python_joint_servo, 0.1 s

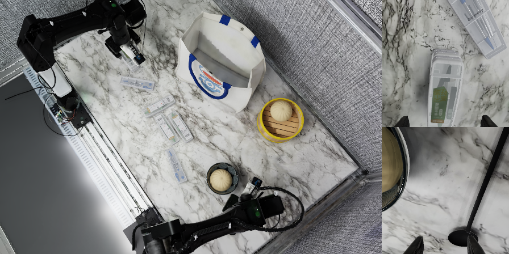R joints -19 94 68 -64 -4 -42, 272 -388 88, 2 7 -100, 38 -93 -5, 38. L joints 2 96 76 -72 0 86, 292 316 113, -2 0 -100, -99 -10 2, 65. Camera 146 -298 1167, 15 21 -97, 81 -59 0
right.servo_j([-0.332, 1.639, 1.187, -1.121, -0.074, -0.729])
right.gripper.move(0.038)
left.servo_j([0.038, 1.671, 1.330, -1.252, 0.000, 1.497])
left.gripper.move(0.065)

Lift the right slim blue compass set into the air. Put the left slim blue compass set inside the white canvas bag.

right.servo_j([-0.242, 1.509, 1.103, -1.185, -0.142, -0.861])
right.gripper.move(0.048)
left.servo_j([-0.068, 1.667, 1.374, -1.290, 0.005, 1.194])
